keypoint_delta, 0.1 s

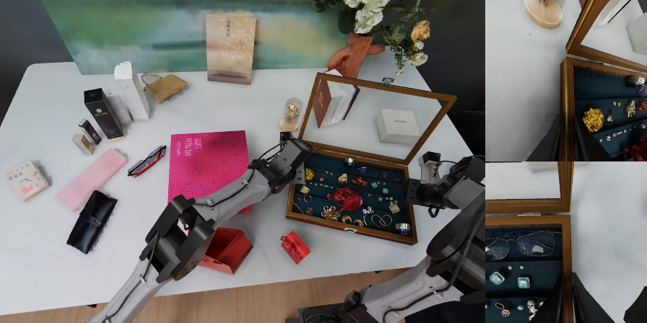R 519 725 339, 10 88 47, 98 0 -21, 13. L 179 729 413, 43 74 52, 90 -40 -18, 19. Camera 758, 2 86 52, 100 -3 0

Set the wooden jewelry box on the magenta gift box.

R500478501517496503491496508 L499480502488503505522489499
